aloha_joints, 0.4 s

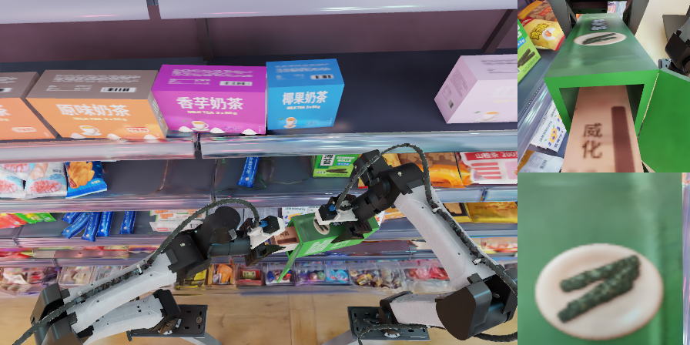R joints 19 79 76 -81 -37 -85, 192 -134 128, -12 60 -79, 96 27 6, 70. L joints -55 58 42 -10 19 13, 155 1 134, 23 -87 -43, -97 -23 -5, 36. Camera -123 33 837, 57 2 -82, 1 -100 -2
[-0.951, 1.017, 0.726, -0.177, 0.327, 0.222, 0.39, 0.338, 1.375, 1.328, -1.415, -0.649, -1.485, 0.75]

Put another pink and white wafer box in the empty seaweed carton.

[-0.967, 1.063, 0.686, -0.081, 0.312, 0.212, 0.37, 0.338, 1.375, 1.328, -1.415, -0.649, -1.485, 0.74]
